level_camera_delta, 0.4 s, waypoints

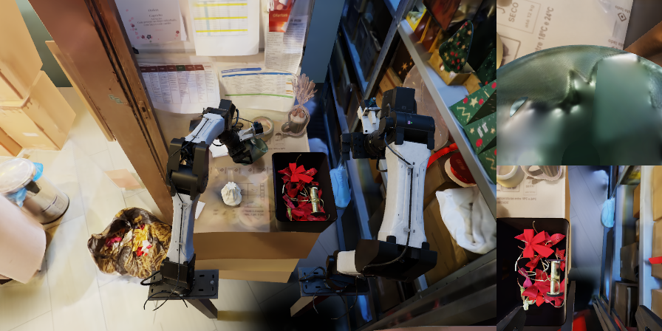R 307 612 457, 0 89 46, 100 -1 2, 95. L -3 856 621, 53 85 3, 25 -12 -96, 80. Camera 921, 0 83 55, 100 0 0

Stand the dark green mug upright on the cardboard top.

R500500500 L516471510521508461458
